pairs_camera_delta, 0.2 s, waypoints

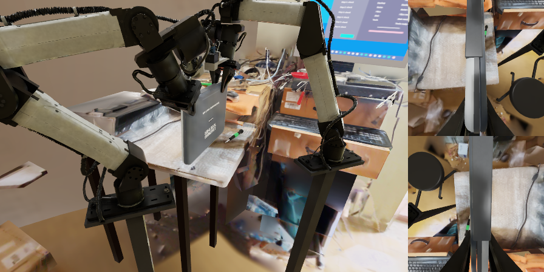R 48 -159 729, -20 97 16, -89 -25 38, 25. L -42 -67 577, 25 47 85, 89 23 -39, 25. Camera 421, 0 -88 -48

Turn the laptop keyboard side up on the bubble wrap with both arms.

R: position x=+0 y=+0 z=-7 rotation rx=-1.4 ry=-1.1 rz=+1.1 grip=-5 | L: position x=+13 y=-9 z=+0 rotation rx=+1.4 ry=+2.1 rz=-3.3 grip=-6
